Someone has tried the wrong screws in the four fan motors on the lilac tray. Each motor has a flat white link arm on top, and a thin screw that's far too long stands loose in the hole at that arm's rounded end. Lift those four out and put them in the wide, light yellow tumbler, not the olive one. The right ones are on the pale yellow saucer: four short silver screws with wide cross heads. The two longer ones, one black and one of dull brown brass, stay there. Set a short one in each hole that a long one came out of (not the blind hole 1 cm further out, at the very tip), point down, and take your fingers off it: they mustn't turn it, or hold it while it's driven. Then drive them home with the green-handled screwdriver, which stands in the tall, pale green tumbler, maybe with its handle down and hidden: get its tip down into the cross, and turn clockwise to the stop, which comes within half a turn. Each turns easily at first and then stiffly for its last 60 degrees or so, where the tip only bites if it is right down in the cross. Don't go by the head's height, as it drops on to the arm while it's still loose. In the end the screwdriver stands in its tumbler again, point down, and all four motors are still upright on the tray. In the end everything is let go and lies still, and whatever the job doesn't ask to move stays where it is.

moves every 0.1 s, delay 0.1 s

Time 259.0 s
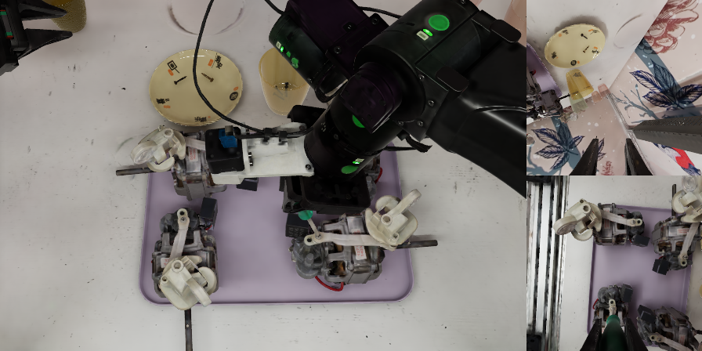C564 R508625308467594493490504599019 L441626367567555551476452584022

R496502509500514500490
R497502507498516500490
R498503505497516500490
R499503503496517500490
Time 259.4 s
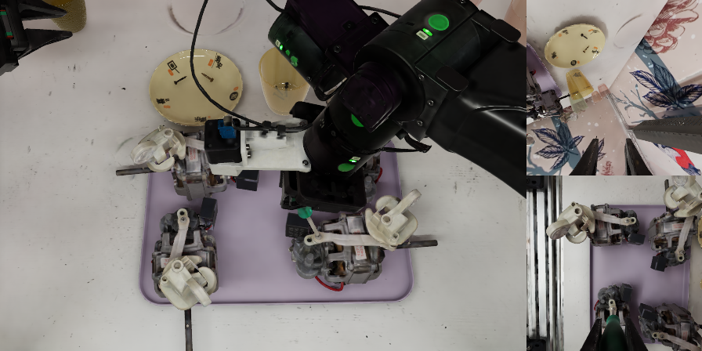C564 R508625309467594495499505600019 L441626367567555551476452584022

R500504501495517499490
R502505499495516499490
R501504496497504500490
R499503493500492501490
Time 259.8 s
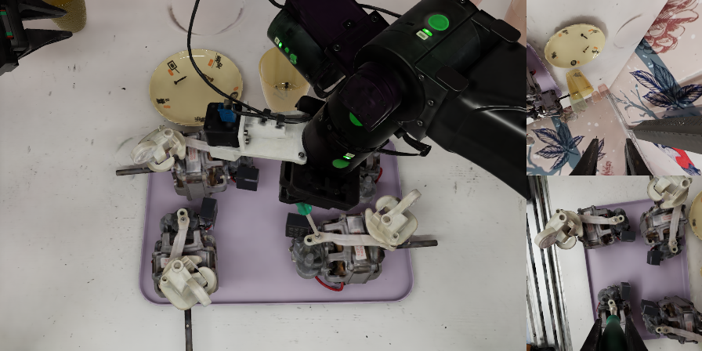C564 R508625311467594498512506599019 L441626367567555551476452584022

R503505491500488499490
R507507490500488497490
R509508491499490495490
R511509491499492494490
